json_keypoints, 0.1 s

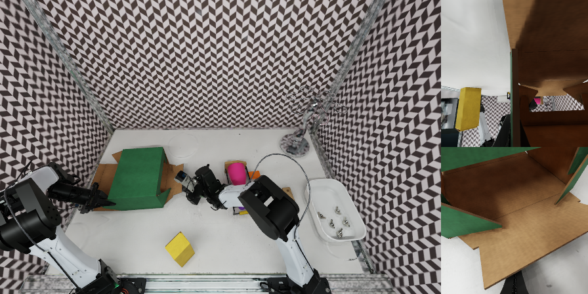R 354 113 22, 31 78 -54, 93 -36 0, 0. L 268 370 82, 6 -73 -68, 100 5 3, 4. Camera -42 -53 797, 64 0 -77, 0 -100 -1
{"right": {"points": [317.6, 19.1, 86.9, 345.1, 116.8, 22.1, 363.8, 109.5, 22.1]}, "left": {"points": [260.7, 457.1, 164.2, 279.7, 370.4, 82.6, 255.9, 369.2, 81.8]}}

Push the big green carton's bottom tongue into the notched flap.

{"right": {"points": [318.4, 28.3, 82.9, 345.0, 127.9, 20.6, 364.6, 120.6, 20.9]}, "left": {"points": [262.6, 457.4, 162.9, 279.0, 371.1, 80.6, 259.1, 370.3, 79.9]}}
